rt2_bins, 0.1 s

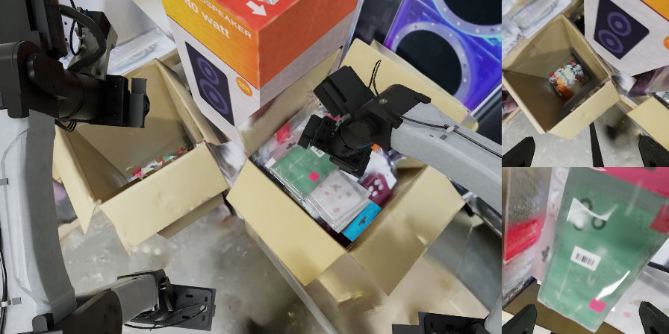R 321 6 529, 15 24 -96, -32 -91 -27, 92. L 280 359 736, 48 0 -88, 0 -100 0, 92. Camera -3 101 1200, 39 7 -92, 11 -99 -3

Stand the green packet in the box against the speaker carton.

0 129 129 126 128 132 118 0 128 128 128 128 128 128 0
